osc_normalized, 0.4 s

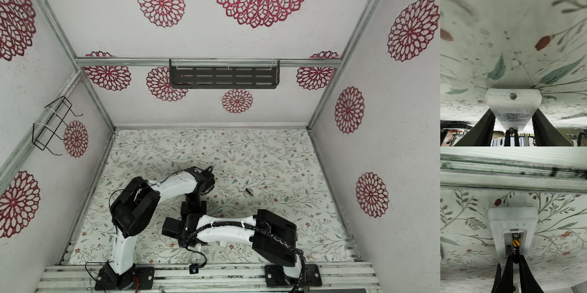R 129 64 38, 19 9 -98, -7 99 8, 9. L 201 64 18, -36 0 -93, 4 -100 -2, 49. Camera -107 -26 915, 62 -2 -78, -2 -100 1

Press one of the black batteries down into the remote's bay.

[0.006, 0.017, 0.002, 0.000, -0.006, -0.002, 1.00, 0.000, 0.000, 0.000, 0.000, 0.000, 0.000, 0.25]
